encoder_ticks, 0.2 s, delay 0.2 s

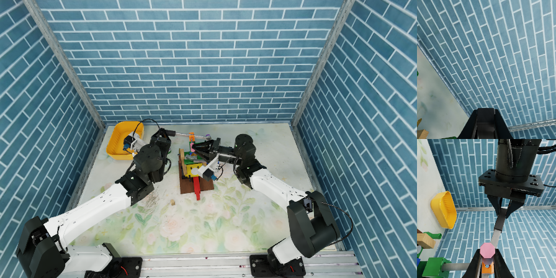R joints 26 87 55 32 -49 -90, 335 -4 307, 27 96 0, 0 0 100, 14. L joints -42 76 58 14 -43 -72, 378 118 347, 100 1 -5, 5 -35 93, 18. Camera -126 -45 914, 64 -1 -77, -2 -100 0
2344,3036,2674,2418,1493,1022,14,1571,2915,2711,2209,1562,1233,18

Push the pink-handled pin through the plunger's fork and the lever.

2338,3044,2682,2414,1490,1021,0,1571,2915,2711,2209,1562,1233,0
